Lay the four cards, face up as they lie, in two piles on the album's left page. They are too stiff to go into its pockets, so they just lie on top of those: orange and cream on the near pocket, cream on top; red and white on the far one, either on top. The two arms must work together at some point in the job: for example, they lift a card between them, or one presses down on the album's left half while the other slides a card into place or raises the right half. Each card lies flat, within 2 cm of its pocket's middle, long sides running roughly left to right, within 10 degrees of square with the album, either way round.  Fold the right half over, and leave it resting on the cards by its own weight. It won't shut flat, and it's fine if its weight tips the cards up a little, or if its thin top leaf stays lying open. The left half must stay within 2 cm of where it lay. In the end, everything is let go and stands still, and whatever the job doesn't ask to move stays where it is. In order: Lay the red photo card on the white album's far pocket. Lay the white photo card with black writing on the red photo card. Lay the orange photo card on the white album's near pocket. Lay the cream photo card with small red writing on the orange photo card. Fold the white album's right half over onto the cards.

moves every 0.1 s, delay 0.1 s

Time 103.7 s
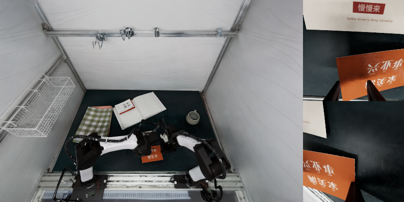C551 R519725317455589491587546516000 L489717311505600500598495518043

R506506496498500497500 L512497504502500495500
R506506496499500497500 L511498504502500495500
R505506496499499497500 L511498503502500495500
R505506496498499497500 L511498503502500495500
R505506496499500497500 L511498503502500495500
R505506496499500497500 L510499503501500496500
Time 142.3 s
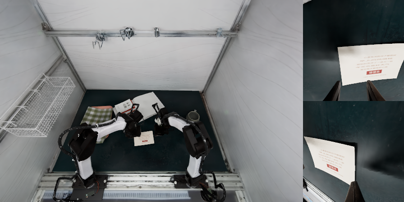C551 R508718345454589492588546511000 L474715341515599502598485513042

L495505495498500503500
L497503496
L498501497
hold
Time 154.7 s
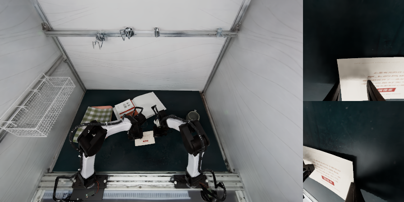C551 R506725346454588494588547511000 L475725341507600499598493516043

R507507492497500496500 L513502501502502496500
R507507492497500496500 L513502501502502496500
R507507492497500496500 L513502501502502496500
R507507492497500496500 L513502501502502496500
R507507493497500496500 L513502501502502496500
R507507493497500496500 L513502501502502496500
R507507493497500496500 L513502501501503496500
R507507492497500496500 L512502501501502496500
R507507492497500496500 L512502502501502496500
R507507493497500496500 L512502501501502496500
R507507493497500496500 L513500501501502496500
R507507492497500496500 L513499501501502496500
R507507492497500496500 L513497501501502496500
R507507492497500496500 L513496501500502497500
R507507492497500496500 L513493500500502497500
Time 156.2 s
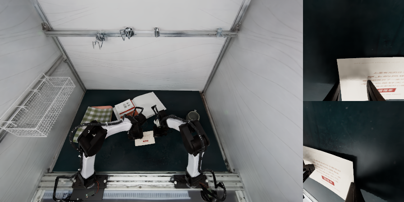C551 R506725346454588494588547511000 L475725341507600500599493516043

R507507492497500496500 L512490499500502497500
R507507493497500496500 L512484499500502496500
R507507492497500496500 L512479499500502497500
R507507492497500496500 L514471501501502495500
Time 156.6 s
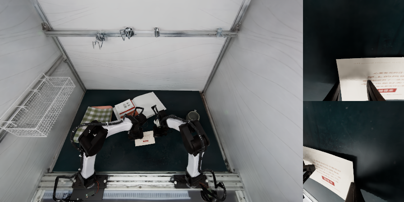C551 R506725346454588494588547511000 L476725341505600498599495515043

R507507493497500496500 L515465504503501494500
R507507492497500496500 L515469505503501494500
R507507492497500496500 L515472505504501493500
R507507493497500496500 L514474505504501493500
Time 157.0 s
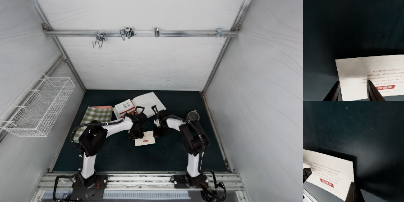C551 R506725346454588494588547511000 L476722340504600497599496515043

R507507493497500496500 L514476505504501493500
R507507492497500496500 L514476505504501493500
R507507492497500496500 L514476505504501493500
R507507492497500496500 L514478506504501493500
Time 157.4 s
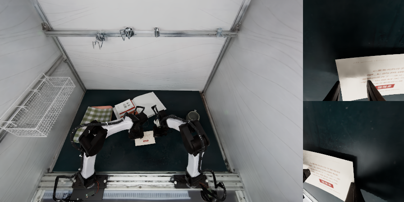C551 R506725346454588494588547511000 L476721340504600497599497515043

R507507493497500496500 L513481506504501493500
R507507492497500496500 L512487505504501493500
R507507492497500496500 L511493505503501494500
R507507492497500496500 L509498504502501496500
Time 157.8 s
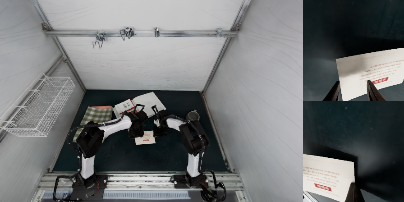C551 R506725346454589494588546511000 L477716341507600499599493515043

R507507492497500496500 L509502504502501497500
R507507492497500496500 L508502504501501497500
R507507492497500496500 L508502504501501497500
R507507492497500496500 L508502504501501497500
R507507492497500496500 L508502504501501497500
R506507492497500496500 L507502504501501497500
R506507492497500496500 L507502504
R506507492497500496500 L507502504
R506507492497500496500 L507502503
R506507492497500496500 L507502503
R506507492497500496500 L507502503
R506507492497500496500 L507502503
R506507492497500496500 L507502503
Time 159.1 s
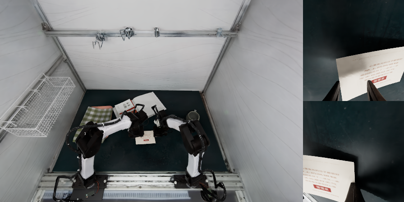C551 R506725346454589494588546510000 L477716341508600499599492515043

R506507492497500496500 L507502503
R506507492497500497500 L507502503
R506507492497500497500 L495498501501501498519
R506507492497500497500 L483494499501501498519
R506507492497500497500 L480495498501500499510
R506507492497500496500 L476498497500499503500
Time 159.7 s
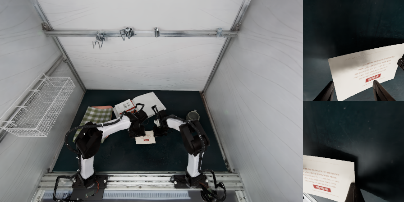C551 R507725346454589495588546510000 L480713341516599502598484512062

R506507492497500497500 L476504496498499506500
R506507492497500497500 L475509495497499509500
R505507492497500497500 L474510495497499509500
R506507492497500497500 L474510495497498509500
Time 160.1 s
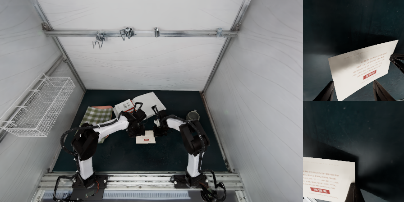C551 R507725346454589495588546510000 L481712342519598503598481511062

R506507492497500496500 L474509494496498509500
R506507492497500496500 L473508491495498511500
R506507492497500497500 L478505491496499510500
R505507492497500497500 L482504490496499509500
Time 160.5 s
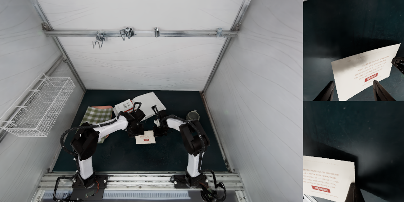C551 R507725346454589495588546510000 L478713343517598503598482512062

R505507492497500497500 L486503491497499507500
R506507492497500496500 L490502493497500505500
R506507492497500496500 L495501495498500502500
R506507492497500497500 L499499498
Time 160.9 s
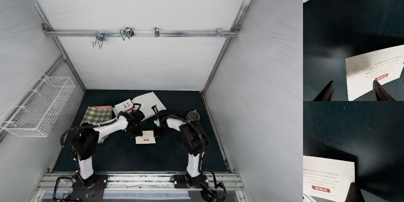C551 R507725346454589495588546510000 L474714341511599500599489513062

R506507492497500497500
R505507492497500497500
R505507492497500497500 L501499501
R506507492497500496500
R506507492497500496500
R506507492496500496500
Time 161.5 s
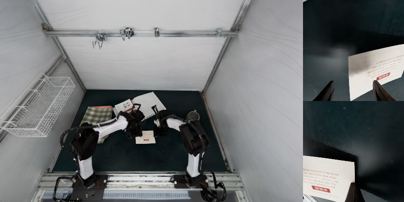C551 R507725346454589495588546510000 L474714340511599500599489513062

R505507492497500497500
R505507492497500497500
R505507492497500497500
R506507492497500497500 L512490505505503480500
R506507492497500496500 L522479510509505461500
R506508492496500496500 L518478511511505452500
R506507492497500496500 L517478515514504450500
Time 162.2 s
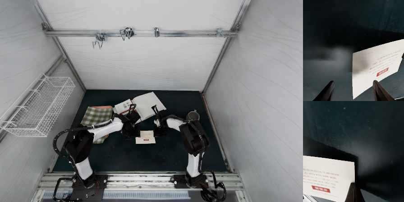C551 R507725346454589495588546510000 L473712340533594503593467513062

R505507492497500497500 L518487513513504454500
R505507492497500497500 L519491511511504457500
R505507492497500497500 L525489512510503462500
R506507492497500496500 L528485512510502466500
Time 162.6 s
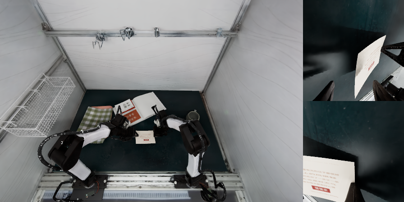C551 R507725346454589495588546510000 L472715340565575508574434513062

R506507492497500496500 L529487509507502474500
R506507492497500497500 L526495505503502481500
R505507492497500497500 L519498504501502488500
R506507492497500497500 L514500502501502492500
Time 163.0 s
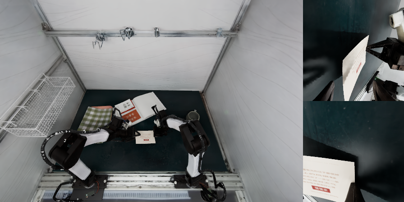C551 R507725346454589495588546510000 L477714341578562511561421511062

R506507492497500496500 L510498502501501495500
R506507492497500496500 L509499501501501496500
R506507492497500496500 L507500500500501497500
R506507492497500497500 L507501500500502497500
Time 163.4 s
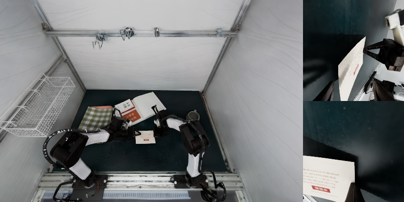C551 R507725346454589495588546510000 L478713342580559512558419510062

R505507492497500497500 L506501499499502498500
R505507492497500497500 L504502499
R506507492497500496500 L503499500
R506507492497500496500 L502498502
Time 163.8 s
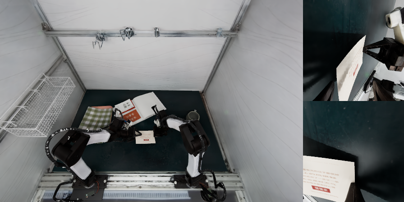C551 R507725346454589495588546510000 L479714341581558510557419510062

R506507492497500496500 L501498502
R505507492497500497500 L501499502
R506507492497500497500 L501498502
R505507492497500497500 L501498502
R506507492497500496500 L501498502
R506507492497500496500
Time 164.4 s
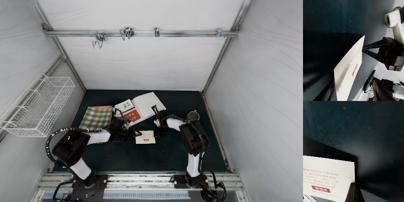C551 R507725346454589495588546510000 L480713341581558510557418510062

R506507492497500497500
R505507492497500497500
R505507492497500497500
R502504494498499499500 L502497502502500495460
R499502497499499501500 L504492504505501490460
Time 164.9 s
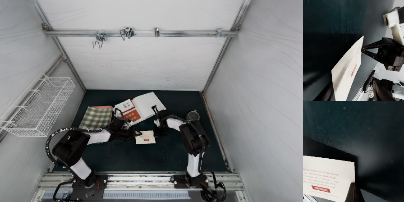C551 R507725346454589495588546510000 L480713342581557510557418509044

R500501496 L504492504505501486460
R502500496 L502495500505501485477
R504496496 L498499499503500486488
R506492497 L497500499503500487500
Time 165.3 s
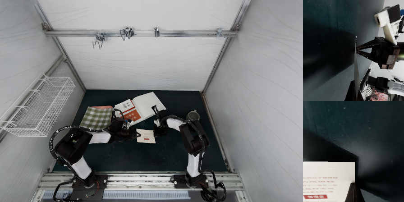C551 R507725346454589495588546510000 L481712342588547511546412507000

R509485497 L497500499502500490500
R510477498 L497501498501500492500
R511471499 L497501498500500495500
R510465503 L495502498
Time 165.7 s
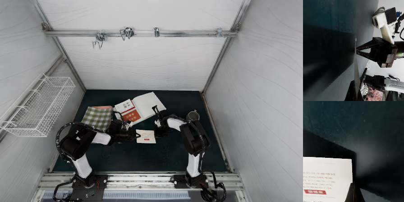C551 R510725343457590490589544508000 L481714342591540511540408507000

R504467508504499503500 L495502498
R500471510505499503500 L495502497
R498477509505499503500 L495503497
R497480509505499503500 L495503497
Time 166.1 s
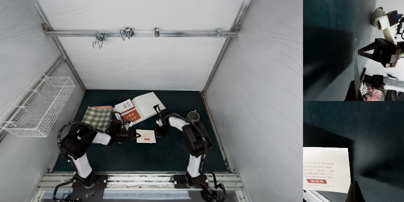C551 R511721343457590489590544508000 L481713342591539511539408506000

R497480510505499504500 L495503497
R496480511506499504500 L495503497
R496482509505499504500 L496503497
R497487506504500503500 L498501499
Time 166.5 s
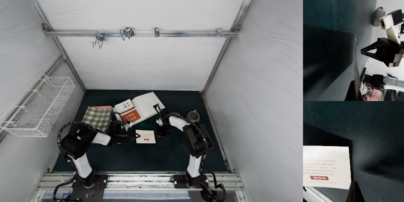C551 R511718345456590492589544510000 L480714341591539511538408507000

R498494502
hold
hold
hold
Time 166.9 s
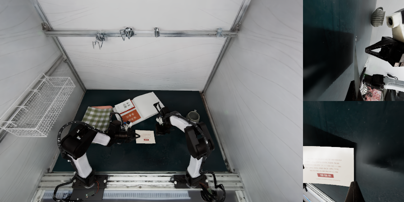C551 R511716346455589493589545511000 L480714341592539511538408506000

hold
hold
hold
hold
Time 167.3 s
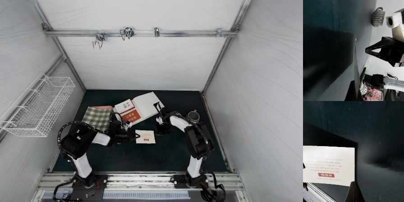C551 R510716346455589493588546511000 L480714341592539511538408506000

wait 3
R500492500 L494488496495500503500
R500482500 L489474492490500505500
R500462500 L483453503494498503500
R499443501 L481439516499496500500
R524452495502504487500 L472450537503491498500
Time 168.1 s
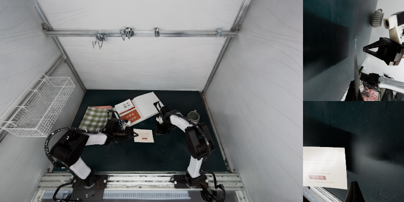C551 R510709347455589494588546511000 L476702344591540513539408511000

R549472485501507472500 L463465551503487498500
R572497477499511458500 L456482562502484499500
R584509476499513451500 L455489567502483499500
R565509483499510462500 L458497565503484499500
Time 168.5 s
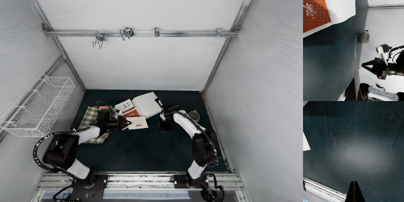C551 R523701343479598499598521506000 L462694363587537531534407515000

R544506488499506474500 L461500561504485498500
R524502494500503485500 L473507547506489499500
R515501497500502491500 L482513536507492499500
R510500497500501493500 L493522519505496500500
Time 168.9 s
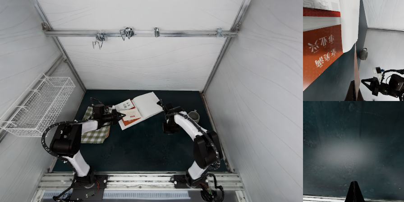C551 R532703341496600499600504501000 L452700378583536542531407520000

R509500496500501494500 L497528510502498501500
R506500496500501496500 L498519506
R504500497 L498509504
R502500498 L498499505503499501500
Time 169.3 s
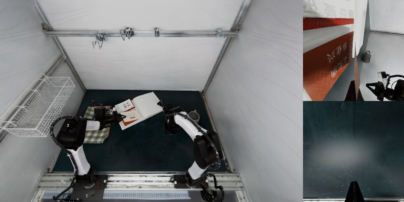C551 R534703341500600499600500499000 L451708379583537542530407522000

R500500500 L499496505504499501500
L499497504503499501500
L499498503
L499499502
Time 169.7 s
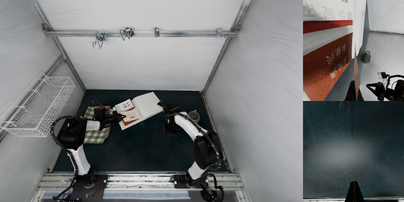C551 R534703340501600499600499499000 L451707380583536543530407519000

hold
hold
hold
hold
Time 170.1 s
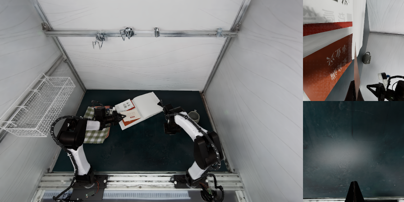C551 R534703340501600499600499499000 L451708380582536544531407519000

hold
R497488523502490504515 L500501499497500503540
R496476545505481507515 L500504498495499506540
R493473571509477510512 L497510496493500509529
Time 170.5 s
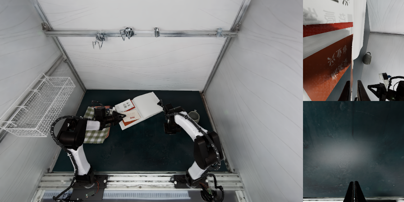C551 R534699345499600501600501505014 L451709380581539544533408521038

R493481583511476511500 L496512495493501511505
R493496581510475510500 L492508493494501511500
R493505580509475510500 L491505490495502510500
R492513580510476511500 L487501487494502508500
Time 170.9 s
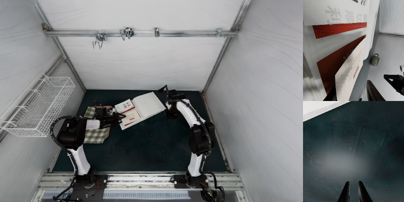C551 R534694371488599512597509524015 L449714378577550541542413527042

R492517582511477511500 L482497486495501507500
R492526581512478511500 L479491485492500508500
R491533580512479511500 L480488482490500510500
R494548569510483510500 L486478483490503514500
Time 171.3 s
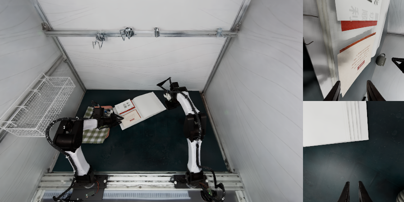C551 R534701397477595519590513542015 L443714375572558538549418532042

R497560559507487508500 L490471483491506517500
R497546535504491506500 L488468494501519523500
R496526521504494504500 L486471502510532527500
R495505510504495504500 L482482507514541531500
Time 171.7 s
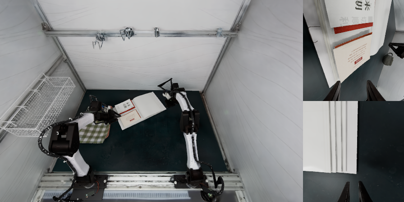C551 R535718409471594519585516549015 L439701378564569534567428519042

R494496510505496504500 L481499505513545534500
R495496508504497503500 L477513501510546536500
R496497508504497503500 L475515502511546537500
R497498507503498502500 L475513507513547537500
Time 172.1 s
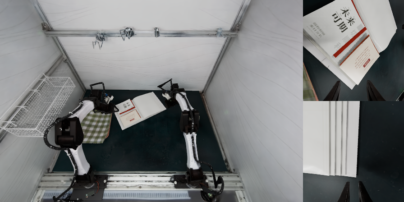C551 R534717411469593521584516552015 L433699387551582526586456473042

R498500505 L475512511515547537500
R499502503 L477515517517546537500
R500506500 L477518522518545537500
R501510497 L484529517513540532500
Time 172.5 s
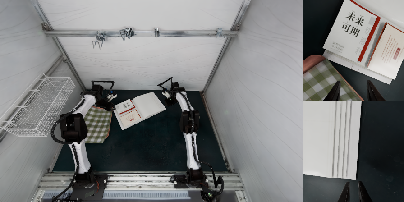C551 R533714413467591524583515554015 L424702395531591527574495433042

R502509497 L488537514510535527500
R502506498 L494530508506523518500
R501503498 L497519502502514510500
R501501498 L500510499500507505500
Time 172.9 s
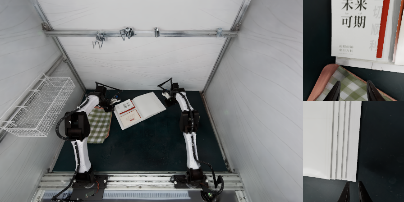C551 R533716412468592523583516553015 L421709399519594529551516416042

R501501498 L502506498499504502500
R501501498 L503506497
R501501498 L504507495497501500500
R501501498 L504507495497500500500
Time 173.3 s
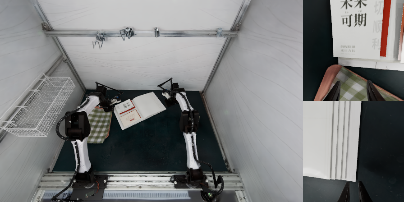C551 R533716412468592523583516553015 L421709400518594531548519414042

L503506495497500500500
L502505495
L500504496
L500502496
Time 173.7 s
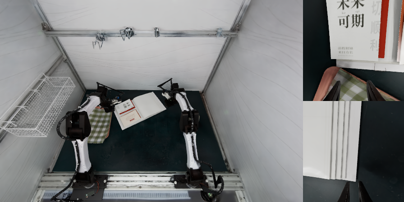C551 R533717412468592522583517553015 L422711400518594529547518414042

L500501497
L500501498
hold
hold
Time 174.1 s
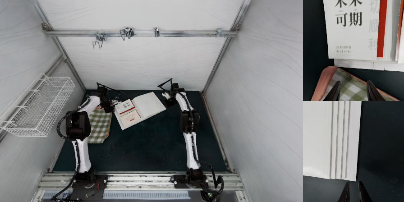C551 R534717412468592522583517553015 L422711399518594528547517414042

hold
hold
R500504500497502500500 L498512499500499500460
R500508500494503500500 L498523498500499500460
R500508501494503500500 L498522499501499500478
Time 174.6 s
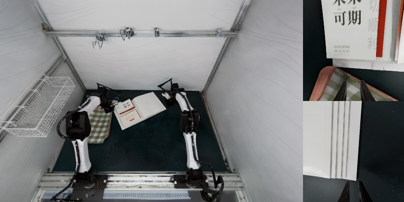C551 R534717412468592521583517553015 L421715397518595526548515413000

R499514499495503500500 L499520506503499500500
R499516494495502500500 L500515511505499499500
R499513496 L500511512505499499500
R498508501 L503510512504500500500
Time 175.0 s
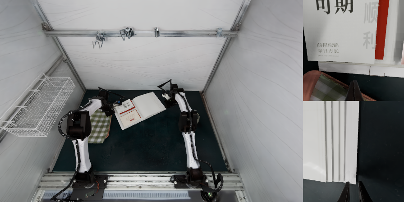C551 R534722410468594515584520550015 L421722396517595525549514414000

R497504505 L506507513504500500500
R497503505503500500500 L507504513504500500500
R497502505503500500500 L506504512504500500500
R497500505504500501500 L504503512504500500500
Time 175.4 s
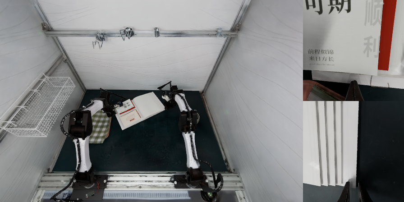C551 R534724410468594515584521549015 L423725397517595525549514414000

R497502505503500500500 L504504512504500500500
R497504505 L503506512504500500500
R497506505 L503509512504500500500
R498506504 L503510512504500499500
